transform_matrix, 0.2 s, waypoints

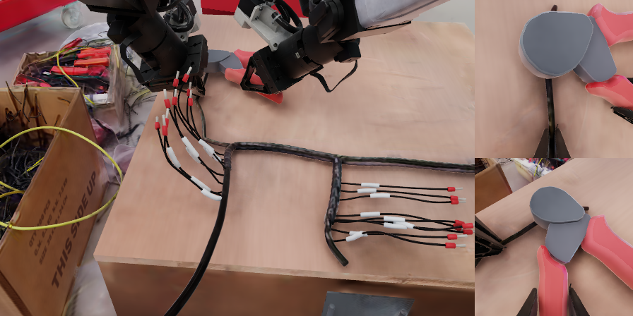R 548 21 24, 45 59 -67, 77 -64 -4, 27. L 530 109 16, 41 -36 -83, -20 -93 31, 4. Camera -38 25 379, 74 3 -67, 4 -100 0
right matrix: 0.452 0.769 0.453 0.548 0.498 -0.638 0.587 0.021 0.740 -0.040 -0.671 0.024; gripper: 0.027
left matrix: 0.888 -0.196 0.415 0.530 -0.037 -0.931 -0.362 0.109 0.458 0.307 -0.835 0.016; gripper: 0.004

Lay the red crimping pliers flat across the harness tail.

right matrix: 0.452 0.772 0.447 0.546 0.499 -0.634 0.590 0.022 0.739 -0.044 -0.672 0.022; gripper: 0.000
left matrix: 0.889 -0.197 0.413 0.530 -0.038 -0.931 -0.362 0.110 0.456 0.306 -0.836 0.017; gripper: 0.000
